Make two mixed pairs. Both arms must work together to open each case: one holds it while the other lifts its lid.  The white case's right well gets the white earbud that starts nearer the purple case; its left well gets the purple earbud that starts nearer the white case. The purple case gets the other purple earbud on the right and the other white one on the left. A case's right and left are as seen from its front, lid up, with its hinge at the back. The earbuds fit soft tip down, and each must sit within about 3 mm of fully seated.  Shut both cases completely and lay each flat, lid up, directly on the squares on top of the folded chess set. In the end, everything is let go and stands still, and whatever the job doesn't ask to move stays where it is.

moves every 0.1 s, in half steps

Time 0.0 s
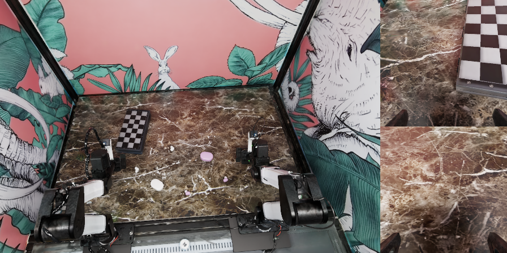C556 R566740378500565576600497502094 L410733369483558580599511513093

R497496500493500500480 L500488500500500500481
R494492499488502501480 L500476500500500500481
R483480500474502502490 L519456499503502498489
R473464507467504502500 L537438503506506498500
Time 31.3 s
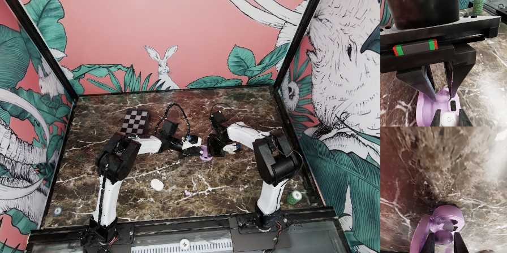C556 R521740374469595503504504400019 L513731370592539489485508401019

R502522493
R502516493
R502514493
R502514493
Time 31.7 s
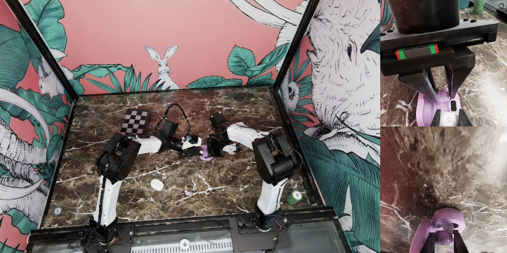C556 R520741374469595503504505400019 L513731370592539490485508401019

R504514492
R502512493
R502506496
hold
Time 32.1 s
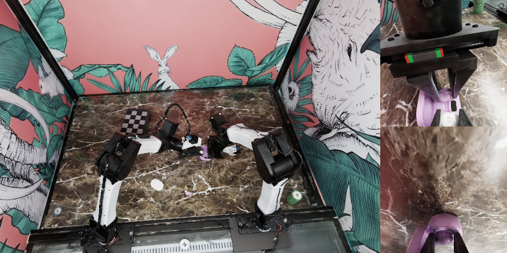C556 R521742373469595503504504400019 L513731370592539490485508401019

hold
hold
hold
R502500499499500498514 L504504502
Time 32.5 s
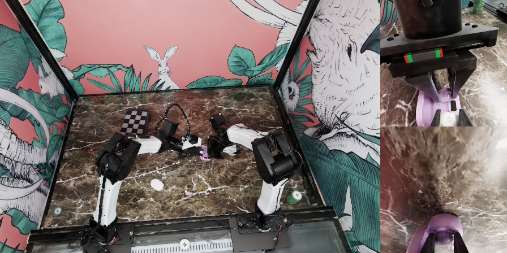C556 R521742373469595503504504400021 L513732370592539490485508401019

R502500499499500498509 L509508506
L516516508
L521522512
R502496499 L522520513
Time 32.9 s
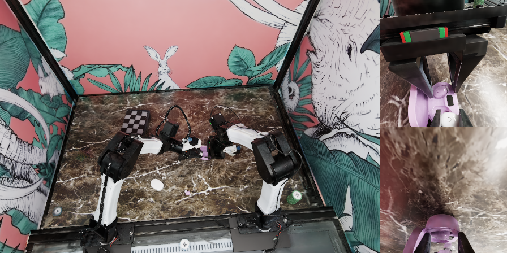C556 R521742373469595503504504400028 L513736370591540489485505401019

R500492497 L522512516506498495500
R500480497 L517514513
R500470497 L513516508
R500462500 L510518503
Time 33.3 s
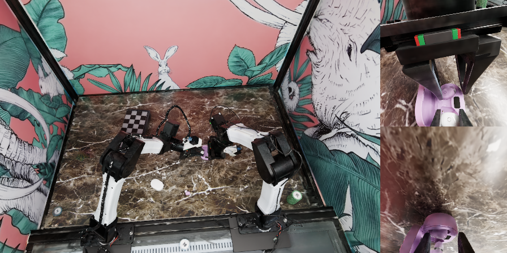C556 R521742372470595501504502400028 L514736372592537490486509401019

R498458501 L508520501
R496458505 L509520498
R496456505507500502500 L508520497
R494454509508500504500 L508520497496500505500
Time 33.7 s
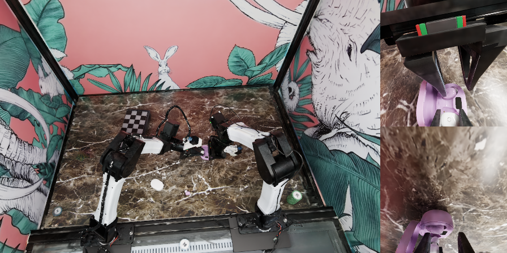C556 R522741371471596499504500400028 L514736372592537491486510401019

R494452509508500504500 L508520497496500505500
R494452509508500504500 L508520497496500505500
R494458509507500502500 L505520496496498505500
R494462509507500502500 L504520495496498505500
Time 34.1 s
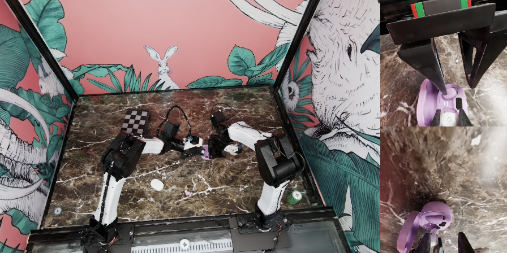C556 R522738371471596500504501400028 L515736373593536491486511402019

R494468509507500502500 L501520494495498506500
R493470508508500504500 L499518496495498506500
R493470508508500504500 L499518496495498506500
R493470508508500504500 L498518494495498506500
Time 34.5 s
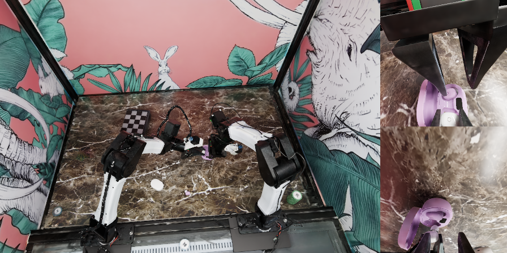C556 R522737372470596501503502400028 L515736373593536491486511402019

R493474508505500504500 L496516495495498506500
R495484506 L495516494495498506500
R497494502 L496516495496498505500
L496516495496498505500
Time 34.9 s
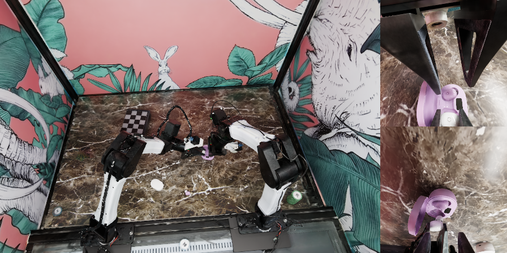C556 R521734373469595503503504400028 L515736373593536491486511402019

L496516495496498505500
L496516495496498505500
L496516495496498505500
L496516495495498504500
L496516495494498505500
R501500502503494500500 L495510496495498506500
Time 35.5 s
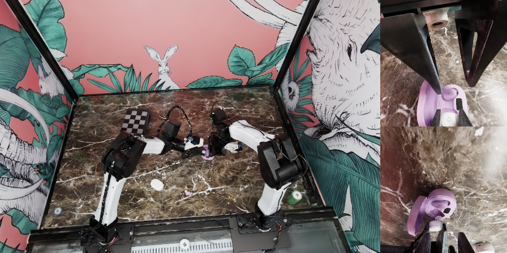C556 R521734373470595502503504400028 L516736373593536491486511402019

R504500502504488502500 L495504496495498506500
R510500503509476506500 L497494500496500505500
R514498505512466509500 L498484501
R515498504513458511500 L503484500498502504500
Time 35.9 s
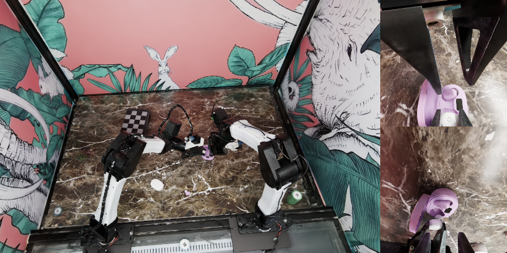C556 R522734373468595503513507401028 L516736373592538490486508401019

R518498501514454512500 L507486500498506501500
R516498498514452512500 L507492500500508500500
R516500495512450513500 L508494501503510498500
R517500493512450513500 L509482506507508492500
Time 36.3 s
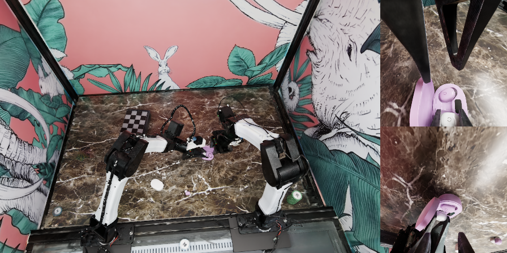C556 R524732374463593502533515407028 L517739372590542487484503401019

R514500492509454513500 L506482508510506490500
R511502492508460511500 L505486506510506490500
R510502493508460511500 L505490506508506491500
R510502497509456513500 L502492506510504493500
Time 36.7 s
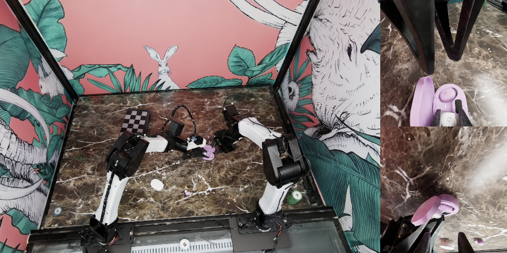C556 R526732374459591500549522416028 L517739372590541486483504402019

R510502497507460512500 L502492506508504494500
R507504500506466511500 L499492506508502494500
R502508496502476509500 L499492506508502494500
R499510496500486507500 L499492506508502494500
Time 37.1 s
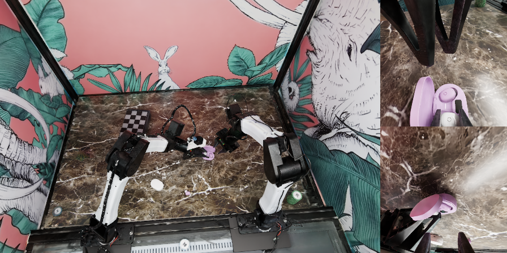C556 R528731374457590498560527424028 L518739372590540486483504402019

R498510497498492507500 L499492506508502494500
R499510498496496505500 L499492506506502495500
R499510498496496505500 L498494504505502496500
R499510498496498505500 L498494504
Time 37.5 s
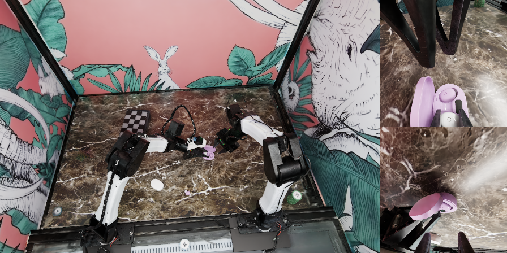C556 R528731373456590497561528426028 L518739372591540486482506402019

R499510498 L500494503
R499506498 L501494502
R499504498 L501494502
L501494502
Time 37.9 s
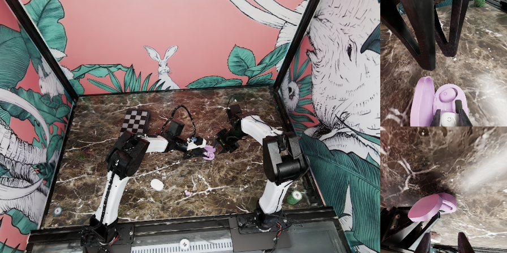C556 R527731373454589496561528426028 L518739372591539486482507402019

L500494500
L500494500
L500494500
R500504500 L500494500
L500494500
L500494500
L500494500
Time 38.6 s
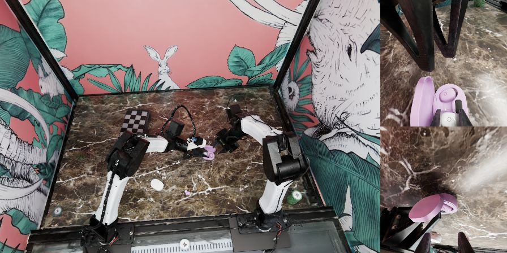C556 R527732373454589496561528426028 L518739372591539486482507402019

L500494500
L500496500
L500494500
L500494500
L500496500
R500498500504496499472 L501496502502500499514
R500496500508492501472 L501496502502500499509
R501490502522480503490 L501494502
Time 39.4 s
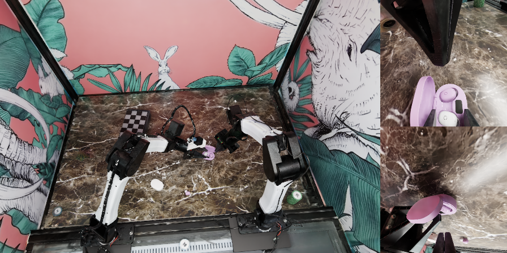C556 R527733373454589495562528427000 L518739372591539486481507402029

R501482504534472505500 L501496502
R502474509543464508500 L501492502
R500466517550462510500 L501490502
R498466521553460511500 L493478500
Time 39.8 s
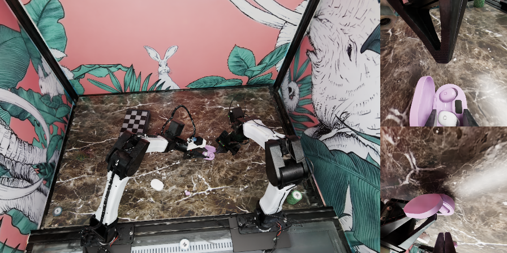C556 R528732372452588501571540442000 L518739372591539486481507402028

R495470521554458512500 L486466501
R495472521554458512500 L472448506498500501500
R496472525557458513500 L461430511497500502500
R496472528557458513500 L461450524495502504500
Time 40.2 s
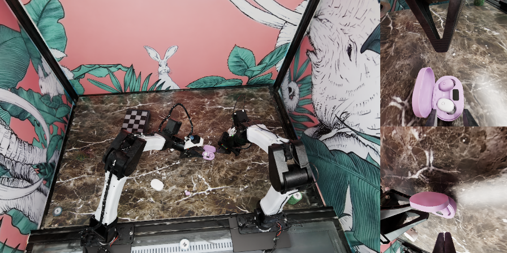C556 R529732372447584509578552465000 L513738373590542486483503401028

R494470529557456513500 L472474536492504503500
R493470530558456514500 L486500528493506500500
R493470528559456513500 L492532509490506500500
R493470528559456513500 L495538486488506501500
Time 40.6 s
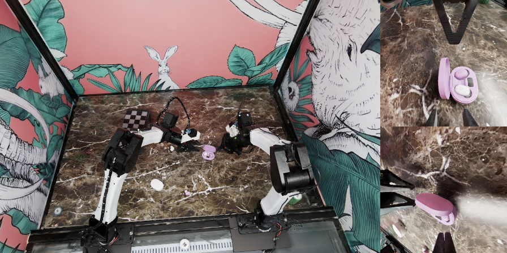C556 R530732374441579515579561491000 L510738379589544485483501401028

R493468528559454513500 L501518487493506500500
R493468530561454515500 L502494493499504496500
R493470528561454515500 L505486496501504494500
R491476524559454513500 L506486498501504494500
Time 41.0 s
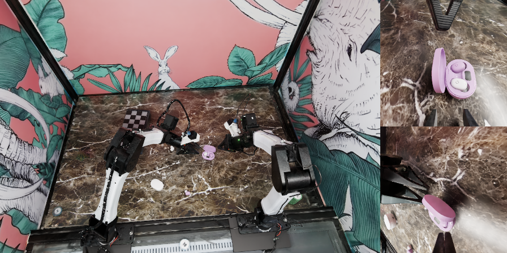C556 R531731376433572521575563520000 L509741378588544484483498402028

R492480523558454512500 L506484498501504494500
R492484523557454513500 L506486498501504494500
R494488522555456514500 L504488499
R493490518555456514500 L504490499
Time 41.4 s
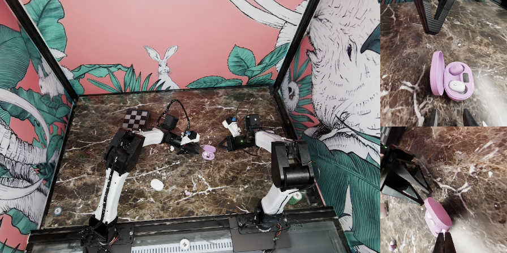C556 R531731378426564522565559547000 L510740378589543483481499402028

R492488516555454514500 L504492502
R492488516557454513500 L501494502
R492486516557454513500 L501496502
R491484519558454514500
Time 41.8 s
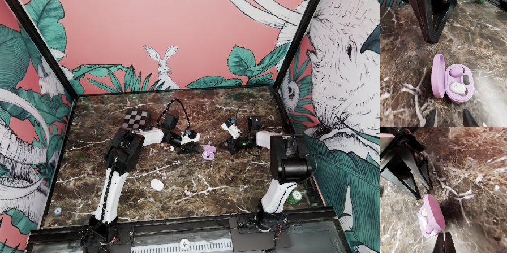C556 R532734378420556519551550570000 L510739378589542482481499402028

R492480523559454516500
R492478523559456516500
R493478518556456516500
R493480510553456515500
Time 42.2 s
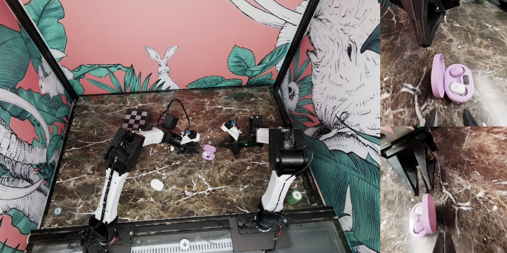C556 R533736380414549515533532589000 L510739378589542482481499402028

R493484508552456516500
R494488505552458516500
R494490499549458516500
R493488498541464515500
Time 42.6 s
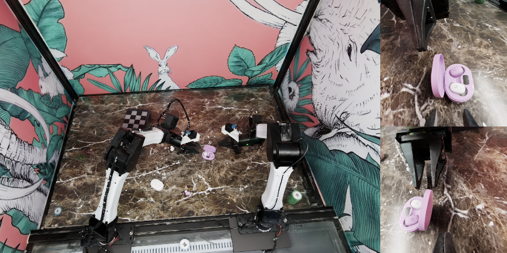C556 R533738382410543507513511599000 L510739378589542482481499402028

R494486495532472513500
R494482495519482513500
R495480494510490510500
R496478498504494509500
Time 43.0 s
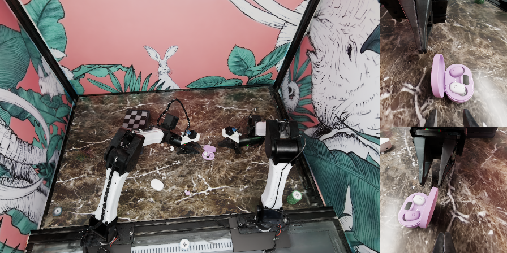C556 R533739381409540503504500600000 L510739378589542482481499402028

R496478501502498509500
R497480502499498508500
R495480504499500508500
R497484502498500507500
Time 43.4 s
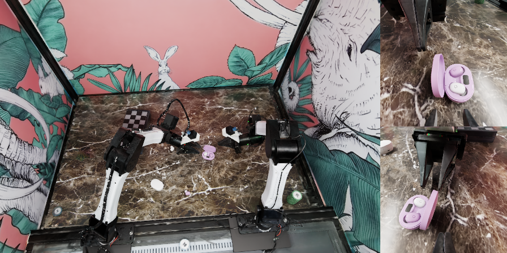C556 R532737381408538503503499600000 L510739378589542482481499402028

R497490500496500505500
R500494500
hold
hold
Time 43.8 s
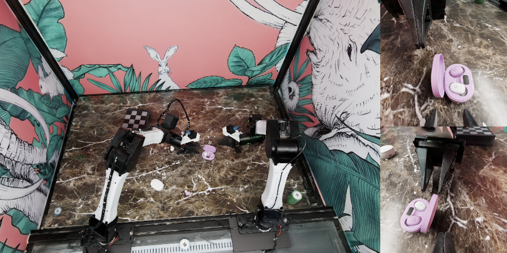C556 R532736381407536503503500600000 L510739378589542482481499402028

R499504498
hold
hold
hold
L500500500500500500540
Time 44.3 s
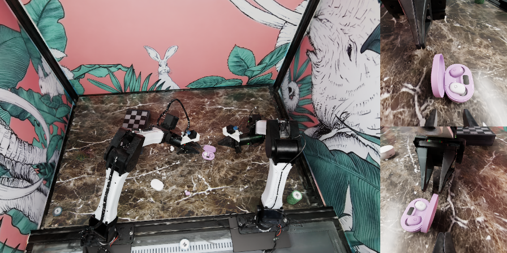C556 R532736381407536502503500600000 L510739378589542482481499402037

R500502500 L501502502500500500540
R500504497502502499500 L503502500500502500540
R502504496500504500500 L503504500500504500523
R502506493500506500500 L503506500500504500514
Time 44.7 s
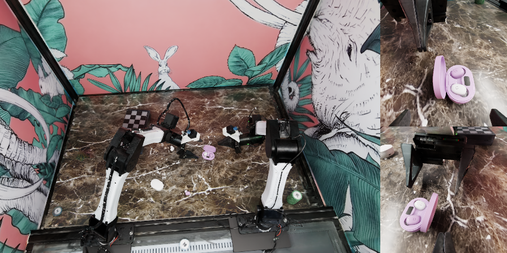C556 R532737381407536503503500600000 L510738379589542482480500402088

R502502493500506500500 L503512498498506501500
R499498498502506499500 L510522493496506501500
R494492502504506499500 L517528490494504502500
R480488507504506499500 L535538484494504502500
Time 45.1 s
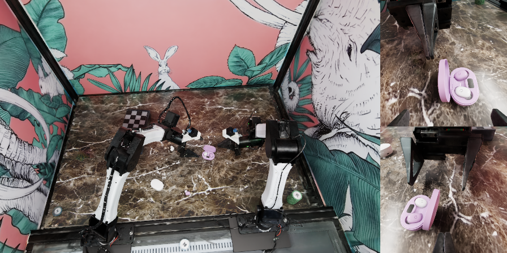C556 R532739380407536505506503600000 L512738379589542481479502402090

R470486510504504499500 L552540476494504502500
R461486514507502500500 L563536481
R455486516507502500500 L563530488
R463488510506502498500 L546524506
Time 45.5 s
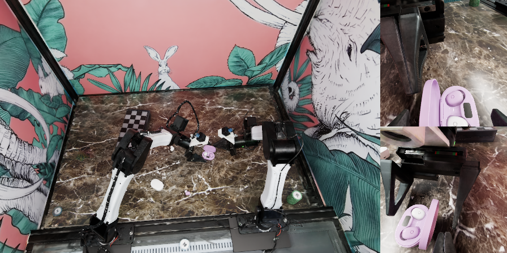C556 R526740380407536504506504600000 L521740375588541477474500403090

R469486508508504497500 L530522517498492504500
R480486500508504497500 L514524519498492504500
R487486492509504496500 L506526515498494504500
R492488486509504496500 L503528510498494504500
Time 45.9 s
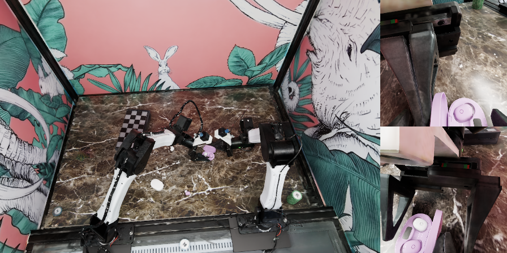C556 R523739379406535505507505600000 L524740376589540477475500403090

R493488483509504496500 L502528509499494506500
R492488479509502496500 L500526507499496506500
R491490477511502494500 L499526508499496506500
R488490474511502494500 L499524508499496506500
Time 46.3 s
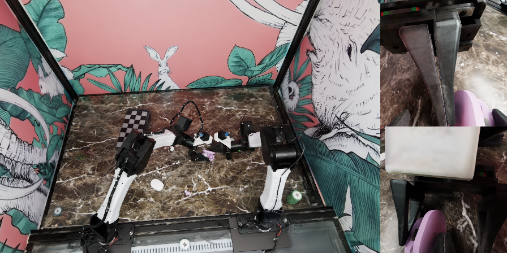C556 R522738374406534505507503600000 L524741376588541477476499403090

R487494469508502494500 L499518506
R488498474505502494500 L498510501
R491500482505504494500 L499502498
R496504495508504494500 L494500485
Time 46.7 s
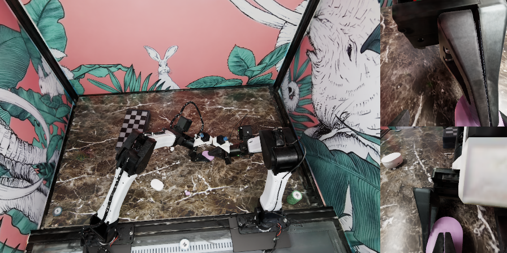C556 R520739369406534504506505600000 L524743377588543480477500403090

R499508506511504494500 L490500470
R500506510511504494500 L486498463
R499508508510504493500 L484498457
R499504506507504492500 L488498464
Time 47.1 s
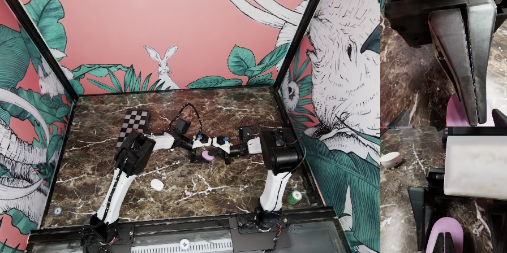C556 R520739369406534505507503600000 L523743375589542481479501402090

R501496504505502494500 L492498469
R508484504505502494500 L493498473
R516474505505502494500 L494498475
R532468509508502494500 L494498475
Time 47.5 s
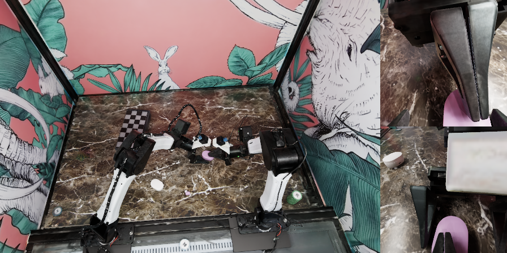C556 R521738368406535504506505600000 L523743374589542481479501402090

R539468513511502494500 L494498475
R540474510509502496500 L495498476
R533478501508500497500 L495498484
R523478498508498497500 L496498491
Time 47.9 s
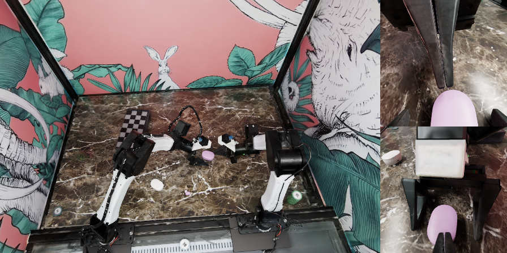C556 R527737370407537506509505600000 L522743372588543480478500403090

R514478499509496498500 L498498497
R514478502510496500500
R514478502510498500500
R517478503507498500500
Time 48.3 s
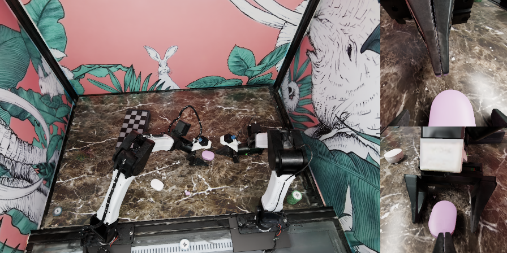C556 R529736369407537506508503600000 L522743371588543480477500403090

R518480501506498501500
R514480505507498500500
R508484501506498501500
R503488498
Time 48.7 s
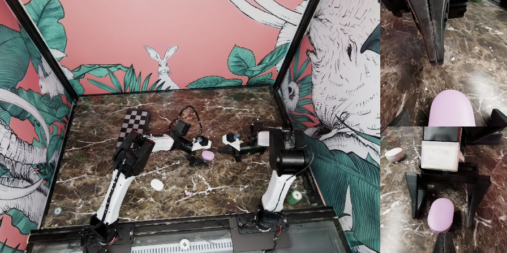C556 R531735370407537506507502600000 L522743371588543479477500403090

R500490500
R500490503
R501488504
R501490504
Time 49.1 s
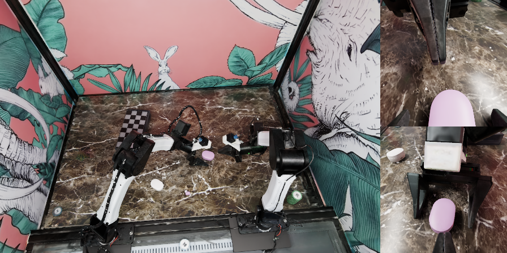C556 R531734370407537506507501600000 L522743371588543479477500403090

R501490504
R501492502
R500494500
R500494500
